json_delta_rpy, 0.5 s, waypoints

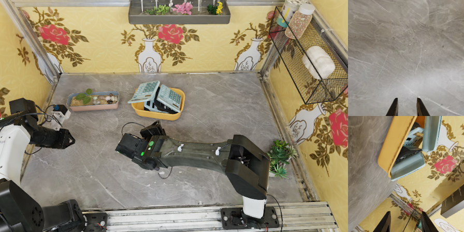R 295 13 172, 89 -18 -42, 45 39 80, 37. L 259 344 150, 33 -24 -92, -20 -96 18, 23. Camera -108 -15 829, 57 -4 -82, -4 -100 2

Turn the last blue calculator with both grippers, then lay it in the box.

{"right": {"position": {"x": -0.9, "y": -0.8, "z": -1.9}, "rotation": {"roll": -0.4, "pitch": 0.6, "yaw": 0.2}, "grip": 0.41}, "left": {"position": {"x": -0.1, "y": 0.0, "z": 0.0}}}
